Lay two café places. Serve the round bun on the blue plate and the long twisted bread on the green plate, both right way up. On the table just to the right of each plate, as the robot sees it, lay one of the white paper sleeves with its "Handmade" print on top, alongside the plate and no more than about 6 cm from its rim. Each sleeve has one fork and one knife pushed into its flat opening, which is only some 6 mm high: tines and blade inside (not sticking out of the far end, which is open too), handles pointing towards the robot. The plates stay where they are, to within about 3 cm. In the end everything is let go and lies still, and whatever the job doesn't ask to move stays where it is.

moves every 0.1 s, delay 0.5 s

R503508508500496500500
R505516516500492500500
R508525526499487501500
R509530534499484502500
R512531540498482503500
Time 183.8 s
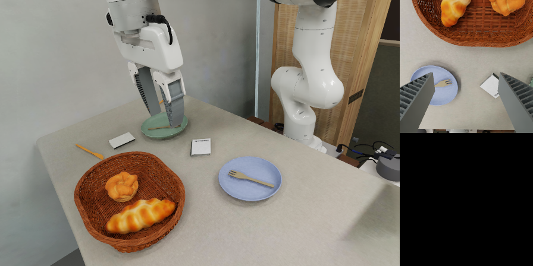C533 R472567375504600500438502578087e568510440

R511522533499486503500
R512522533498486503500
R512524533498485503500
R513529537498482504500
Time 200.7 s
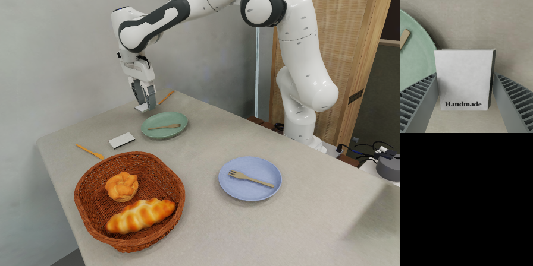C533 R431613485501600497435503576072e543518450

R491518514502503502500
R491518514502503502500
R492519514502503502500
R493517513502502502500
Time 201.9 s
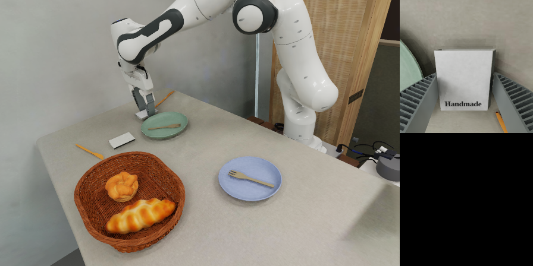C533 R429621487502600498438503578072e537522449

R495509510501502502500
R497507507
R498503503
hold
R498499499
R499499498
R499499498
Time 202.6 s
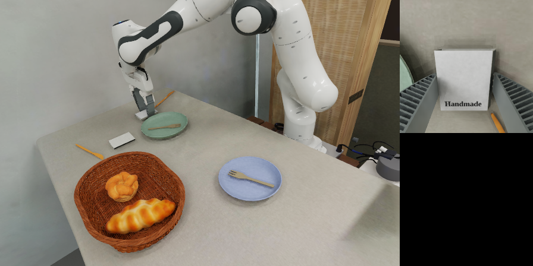C533 R427623490501600500439501579072e537522449

hold
R499499499
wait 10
R500500499500500500514
R500499499500500500508
hold
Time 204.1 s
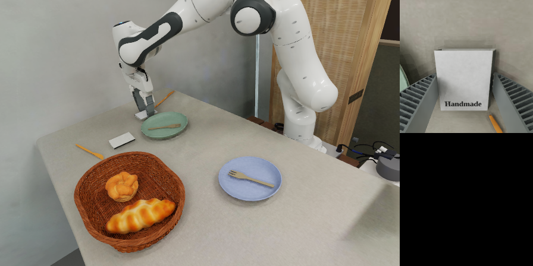C533 R427624490500600500439500579072e536522449

hold
hold
hold
hold
R500484499
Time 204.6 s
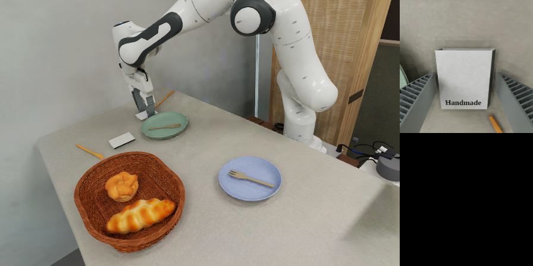C533 R427624490500600500439500579081e536522449

R500469499499500501500
R498455490495500508505
R499447482490501513505
R499458468486501517500
R499473457484500519500
R503490464488498514500
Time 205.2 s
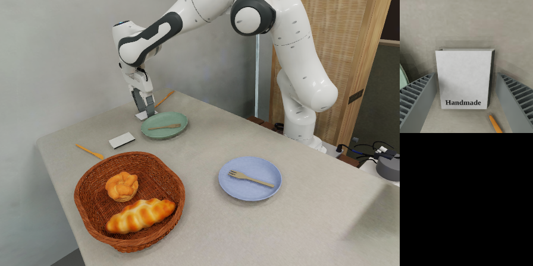C533 R426623490499600500439500579081e537522450

R503501462488497514500
R499505459488498516500
R499506465490498513500
R500505462490497514500
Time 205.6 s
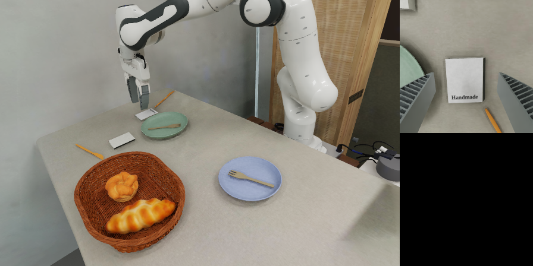C533 R422609485485599492442498581085e544518451

R499502459489497516500
R499501465491497514500
R500501462491497515500
R498501461491498516500
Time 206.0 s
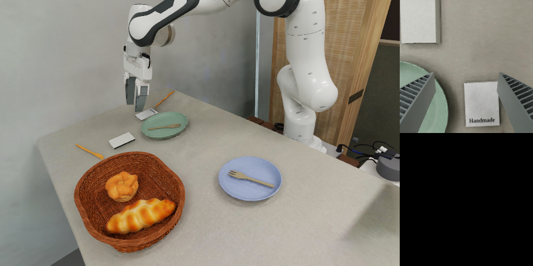C533 R420607474469593479443500582085e553514452

R499501465492498515500
R500506469493498514500
R501509475493497513500
R500510479494497513500
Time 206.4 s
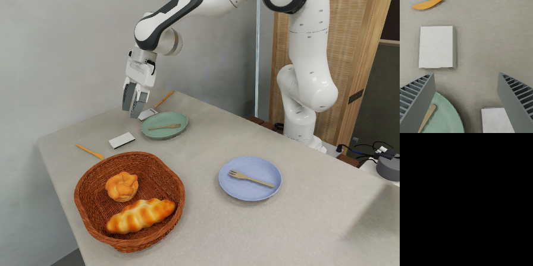C533 R417607463456584469444501583085e557512452

R500510483496497511500
R500508488499498508500
R499509490500498507500
R498509491500498506500
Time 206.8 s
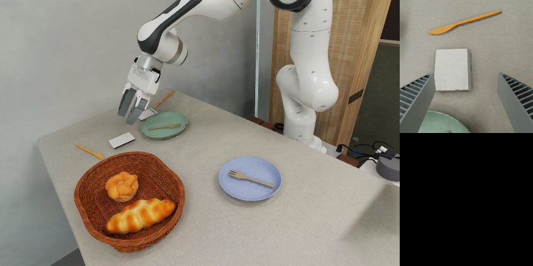C533 R415607452444573461444502583085e560512451

R498511492500498506500
R497512493500498506500
R496513494500497506500
R496513494500497505500
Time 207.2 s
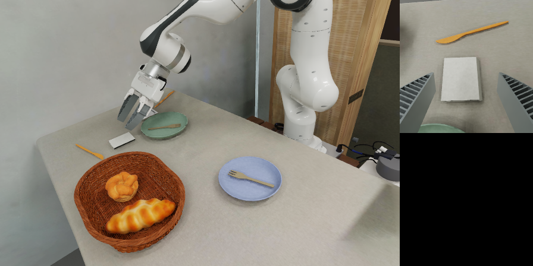C533 R415610448438564456444503583085e560512451

R497511494501497504500
R497508494501496503500
R497505494502496502500
R497503495502496502500
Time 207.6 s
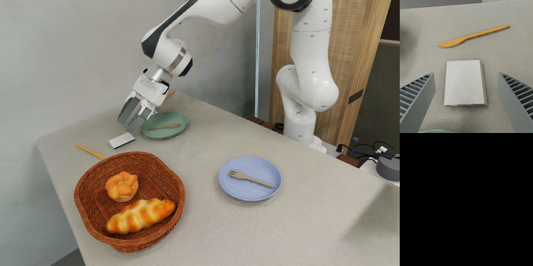C533 R415611446434560454445503583085e559512451

R497503495501496502500
R497503495501496502500
R497503495501496502500
R497503495501496502500
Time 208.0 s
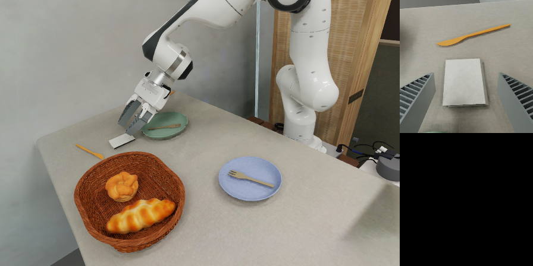C533 R415613445432558454445502584085e558512450

R497503495501496502500
R497502497501497502500
R497502499
R497500500
R497499501
R497498501
R497498501
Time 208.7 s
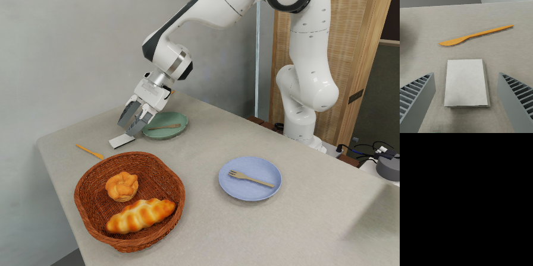C533 R415614444433558453444501583085e558512450

R497498501
R497499501
R498500501
R498500500
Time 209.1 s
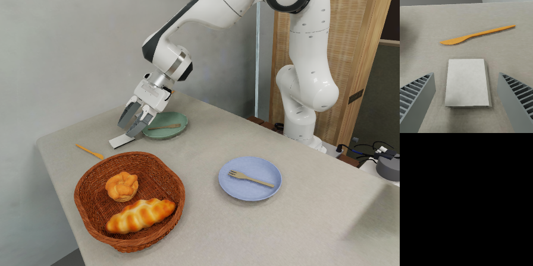C533 R415614444433557453443500582085e557512450

hold
hold
hold
hold
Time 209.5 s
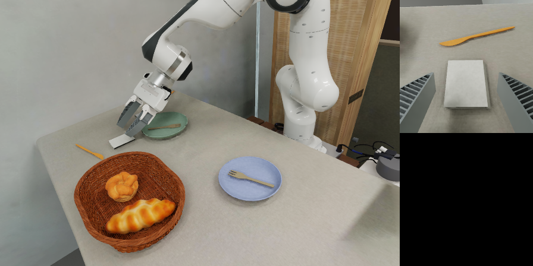C533 R414614444433557453443500582085e557512450

hold
R500507500
R500512500
R500516500
R500515500501499499500
R500513500
R500510500
R500508500
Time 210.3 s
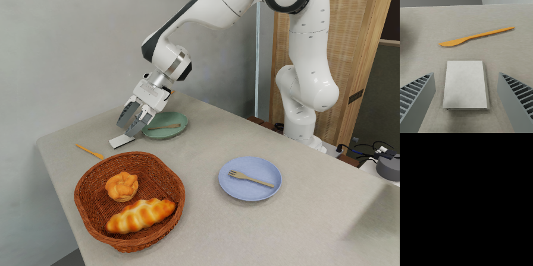C533 R414614444433557453443500582085e556513450

R500507500
R500506501
R500506501
R500505501
